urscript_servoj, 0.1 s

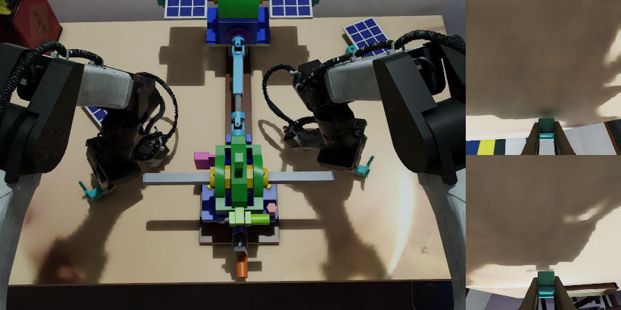R joints 20 148 92 -49 17 -45, 362 -231 33, -14 -36 -92, 93 -38 1, 15. L joints -19 152 94 -56 -14 36, 329 244 23, -31 36 -88, -83 -55 7, 15. Camera 12 -7 856, 41 0 -91, -1 -100 -1
servoj([0.3538, 2.5856, 1.6034, -0.8567, 0.2984, -0.7905]) # right
rq_move(214) # right
servoj([-0.3230, 2.6496, 1.6340, -0.9854, -0.2444, 0.6311]) # left
rq_move(214) # left

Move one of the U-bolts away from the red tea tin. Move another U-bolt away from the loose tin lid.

rq_move(255) # right
servoj([-0.3324, 2.6105, 1.6301, -0.9492, -0.3110, 0.6487]) # left
rq_move(255) # left
